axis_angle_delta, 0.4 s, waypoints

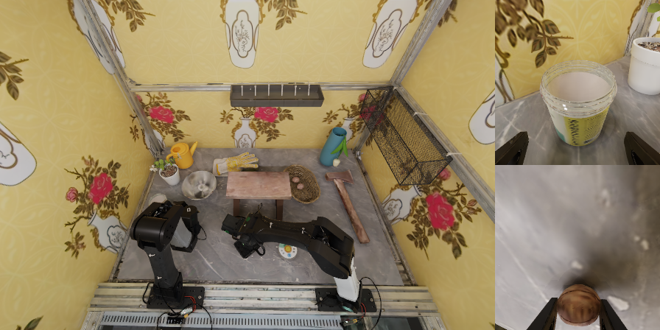R 169 42 28, 3 5 -100, 63 -78 -2, 37. L 323 409 52, 56 80 -20, 82 -58 -1, 88. Camera -95 25 890, 63 3 -77, 1 -100 -2

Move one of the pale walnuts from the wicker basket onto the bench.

right position: 0.2 -0.2 -1.1; rotation: -0.63 -0.69 0.37 1.6; gripper: 5.3
left position: -1.4 -2.5 0.5; rotation: 0.17 0.93 -0.32 15.9; gripper: 8.8
